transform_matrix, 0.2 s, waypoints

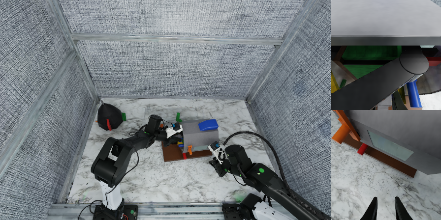R 203 -162 134, 51 36 -78, 57 -82 -1, 26. L 343 -5 116, 13 -89 -43, -99 -14 -1, 22. Camera -92 98 900, 63 -3 -78, -1 -100 3
right matrix: 0.642 0.573 0.509 0.203 0.444 -0.819 0.363 -0.162 0.625 -0.006 -0.780 0.134; gripper: 0.026
left matrix: 0.050 -0.991 0.126 0.343 -0.427 -0.135 -0.894 -0.005 0.903 -0.009 -0.429 0.116; gripper: 0.022

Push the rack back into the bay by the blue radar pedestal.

right matrix: 0.642 0.574 0.508 0.203 0.445 -0.819 0.363 -0.162 0.624 -0.007 -0.781 0.134
left matrix: 0.039 -0.996 0.085 0.338 -0.420 -0.094 -0.903 -0.022 0.907 0.000 -0.422 0.111; gripper: 0.018
